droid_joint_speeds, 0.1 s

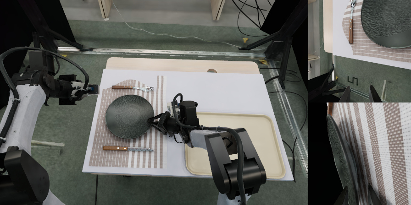R joints 14 117 52 21 -47 57, 390 -4 23, 30 83 -47, -19 -43 -88, 26. L joints 12 106 93 -54 25 99, 441 251 168, 45 -32 -83, -89 -4 -46, 25. Camera 58 -16 798, 48 1 -88, 4 -100 1

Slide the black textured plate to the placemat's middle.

[-0.26, -0.38, -0.14, -0.44, -0.16, -0.26, 0.71, 0.00, 0.00, 0.00, 0.00, 0.00, 0.00, 0.74]
